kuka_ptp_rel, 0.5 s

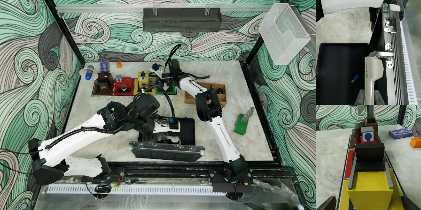R joints 25 160 134 -4 -58 -24, 537 106 76, 5 96 -26, 100 -7 -4, 76. L joints -59 71 76 -60 21 28, 104 12 254, -4 -64 -77, -100 7 0, 10. Camera -136 26 888, 52 2 -85, 1 -100 -2

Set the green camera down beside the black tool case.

R: PTP_REL {A1 -3.19, A2 -10.12, A3 -12.29, A4 0.63, A5 0.51, A6 -1.12}
R: GRIP(76.0)
L: GRIP(0.0)
